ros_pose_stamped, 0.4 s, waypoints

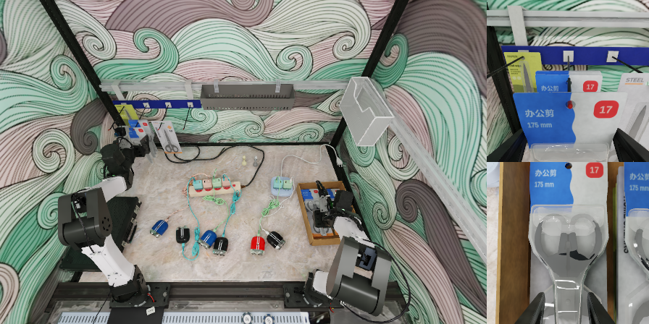R 277 -383 46, 45 4 -89, 7 -100 -1, 42. L 554 404 257, 100 0 -2, 0 -100 1, 84. Camera -108 -69 883, 64 1 -77, 0 -100 -1
right_pose: {position: {x: 0.2769, y: -0.3833, z: 0.0459}, orientation: {x: -0.972, y: -0.030, z: -0.234, w: 0.013}}
right_gripper: {position: 0.0417}
left_pose: {position: {x: 0.5538, y: 0.4045, z: 0.2571}, orientation: {x: 0.715, y: 0.003, z: 0.699, w: 0.002}}
left_gripper: {position: 0.0839}

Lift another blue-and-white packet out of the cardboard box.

right_pose: {position: {x: 0.2776, y: -0.3836, z: 0.0461}, orientation: {x: -0.972, y: -0.030, z: -0.234, w: 0.013}}
right_gripper: {position: 0.0230}
left_pose: {position: {x: 0.5866, y: 0.4050, z: 0.2501}, orientation: {x: 0.713, y: -0.003, z: 0.701, w: 0.008}}
left_gripper: {position: 0.0786}
